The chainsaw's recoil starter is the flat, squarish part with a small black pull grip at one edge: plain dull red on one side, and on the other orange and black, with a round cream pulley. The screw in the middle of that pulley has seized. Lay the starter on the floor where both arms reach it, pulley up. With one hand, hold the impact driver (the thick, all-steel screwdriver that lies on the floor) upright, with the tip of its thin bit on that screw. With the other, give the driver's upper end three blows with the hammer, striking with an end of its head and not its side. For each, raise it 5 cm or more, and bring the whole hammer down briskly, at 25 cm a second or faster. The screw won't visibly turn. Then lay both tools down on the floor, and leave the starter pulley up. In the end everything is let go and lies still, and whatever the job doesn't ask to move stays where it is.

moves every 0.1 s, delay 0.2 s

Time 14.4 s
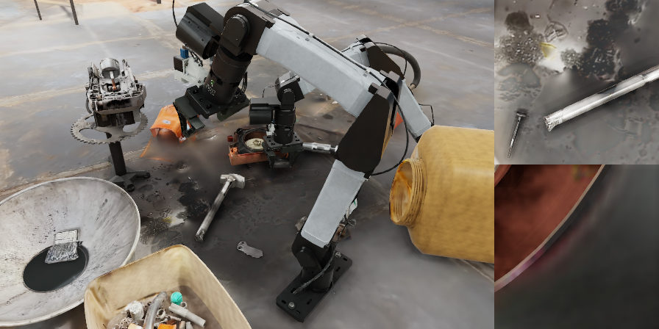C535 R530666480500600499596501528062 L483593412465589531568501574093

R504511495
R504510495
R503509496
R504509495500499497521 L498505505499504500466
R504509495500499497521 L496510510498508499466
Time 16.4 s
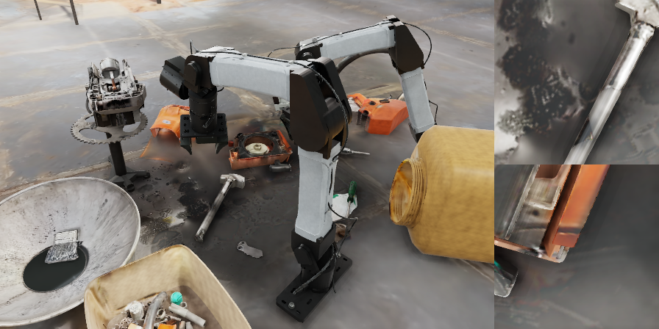C535 R545644492503600505576495565062 L479625436494595530599503510059

R521497513500480494500 L512521515501519498500
R522497514500481493500 L512523515501519498500
R518498512500484494500 L512521512500516497500
R516499509499486495500 L511517510501514497500
R514501507499488495500 L510514510501512498500
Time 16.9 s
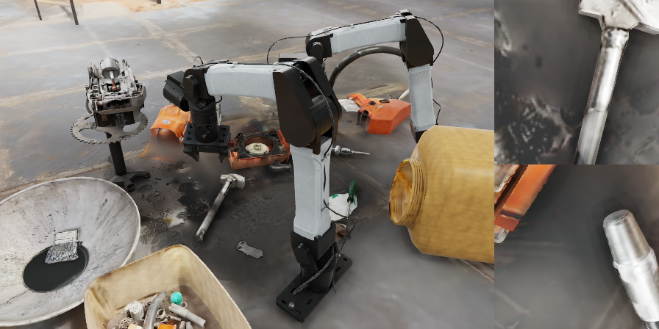C535 R551639498504600508559491580062 L482634441502596529599501489059

R514501506499490495500 L510513509501511498500
R513501505499491495500 L510512508501510498500
R512502505498492495500 L509512507501510498500
R512502505498493496500 L509512507501509497500
R511503504498494496500 L508511507501508497500
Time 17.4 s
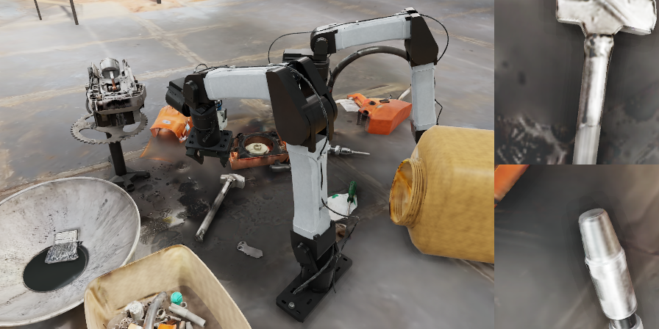C535 R554637501504599510549489586062 L483638443506596528598500479059

R510503502498495496500 L508510506501507497500
R508504501498496496500 L508508506502506498500
R507505500498497496500 L507506505502505498500
R507505500498498496500 L507505504501505498500
R507505500498498496500 L506504504501505498500
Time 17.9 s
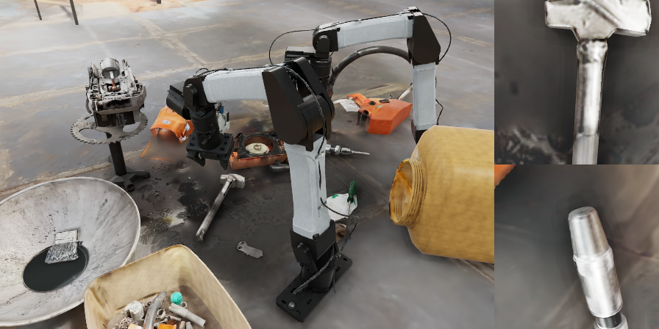C535 R555637502504599511545489589062 L484640444508596528597500474059

R507505500498498496500 L506503504501504498500
R505504499498499497500 L506504504501504498500
R503503499 L505503504501503498500
R501503498 L504502502
R501503498 L502502501
